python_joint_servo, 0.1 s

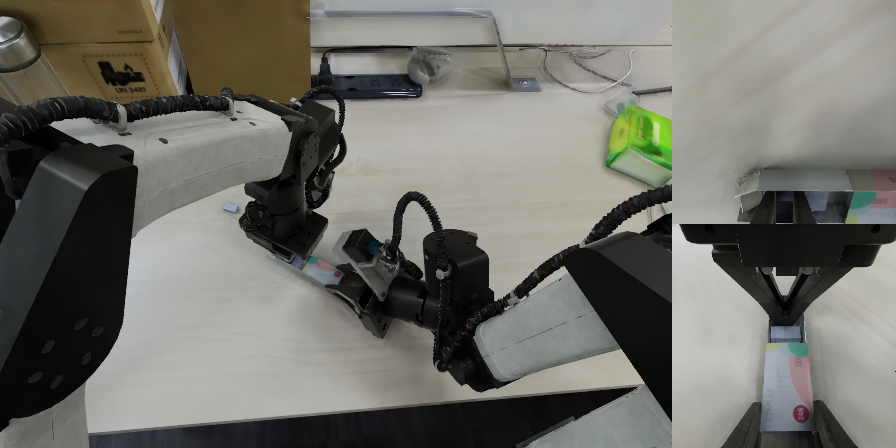R joints 16 98 12 52 -35 -20, 269 -50 17, 49 74 -46, 83 -56 -1, 31. L joints -33 119 85 -57 0 0, 318 23 17, -2 0 -100, -55 -84 1, 11. Camera 44 1 543, 52 -9 -85, -9 -99 5
right.servo_j([0.288, 1.710, 0.206, 0.914, -0.603, -0.353])
right.gripper.move(0.031)
left.servo_j([-0.577, 2.072, 1.478, -0.994, 0.008, 0.008])
left.gripper.move(0.011)

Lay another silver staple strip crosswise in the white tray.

right.gripper.move(0.028)
left.servo_j([-0.576, 2.075, 1.492, -1.004, 0.004, 0.009])
left.gripper.move(0.006)
